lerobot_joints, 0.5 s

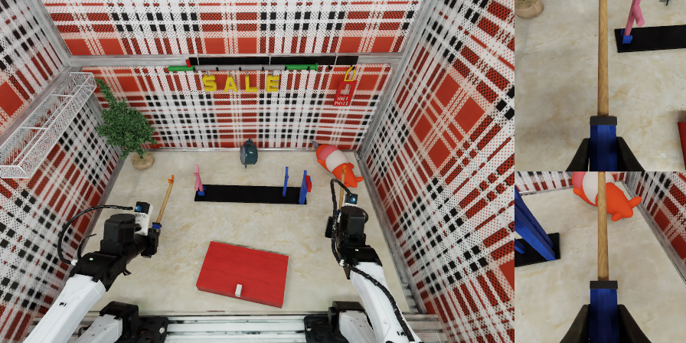R joints -2 52 28 -14 9 8, 294 -342 140, 78 -19 -60, -24 -97 -1, 24. L joints -10 44 31 -32 -2 -1, 252 268 139, 71 -8 -70, -13 -99 -1, 24. Camera -124 -61 882, 65 -1 -76, -1 -100 0
{"right_j1.pos": -2.1, "right_j2.pos": 52.1, "right_j3.pos": 28.2, "right_j4.pos": -14.2, "right_j5.pos": 9.1, "right_j6.pos": 7.9, "right_grip.pos": 27, "left_j1.pos": -9.7, "left_j2.pos": 44.3, "left_j3.pos": 31.1, "left_j4.pos": -31.7, "left_j5.pos": -2.2, "left_j6.pos": -0.9, "left_grip.pos": 27}

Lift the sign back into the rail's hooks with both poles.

{"right_j1.pos": -14.2, "right_j2.pos": 51.6, "right_j3.pos": 19.1, "right_j4.pos": -11.5, "right_j5.pos": 1.4, "right_j6.pos": 1.0, "right_grip.pos": 0, "left_j1.pos": -4.9, "left_j2.pos": 35.1, "left_j3.pos": 20.8, "left_j4.pos": -36.9, "left_j5.pos": 3.5, "left_j6.pos": 5.6, "left_grip.pos": 0}
